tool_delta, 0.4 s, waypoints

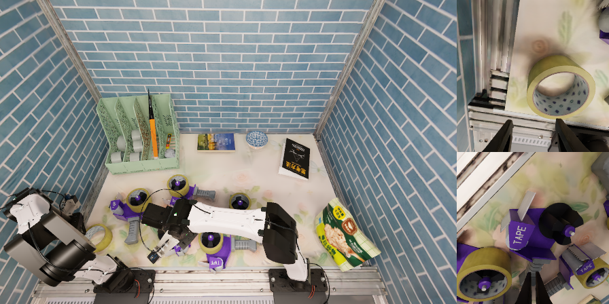R -162 751 246, -19 97 16, -75 -25 61, 5. L -541 782 257, 1 100 -1, 97 0 26, 45. Camera 880, 1 77 64, 100 -1 0

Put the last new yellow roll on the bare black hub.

R500500500500500500499 L501495559500501500499
